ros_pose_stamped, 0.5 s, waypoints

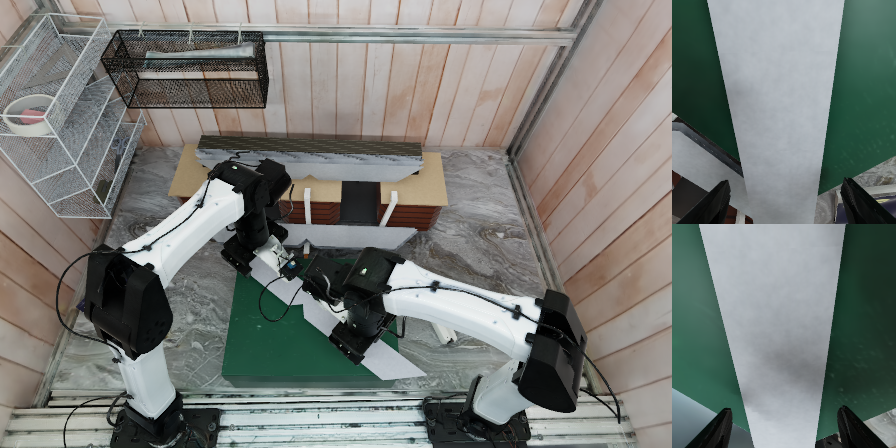R 127 -76 146, -2 -3 -100, 75 -66 1, 74. L 297 132 148, -3 2 -100, -76 65 4, 74. Camera -123 -11 898, 56 -2 -83, -2 -100 1
right_pose: {position: {x: 0.1268, y: -0.0760, z: 0.1459}, orientation: {x: 0.911, y: 0.412, z: -0.013, w: 0.009}}
right_gripper: {position: 0.0738}
left_pose: {position: {x: 0.2969, y: 0.1319, z: 0.1480}, orientation: {x: 0.419, y: -0.908, z: -0.015, w: 0.009}}
left_gripper: {position: 0.0737}

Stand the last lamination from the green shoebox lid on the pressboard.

right_pose: {position: {x: 0.1314, y: -0.0681, z: 0.1327}, orientation: {x: 0.909, y: 0.417, z: 0.006, w: -0.001}}
right_gripper: {position: 0.0735}
left_pose: {position: {x: 0.2985, y: 0.1325, z: 0.1334}, orientation: {x: 0.418, y: -0.908, z: 0.000, w: 0.000}}
left_gripper: {position: 0.0733}
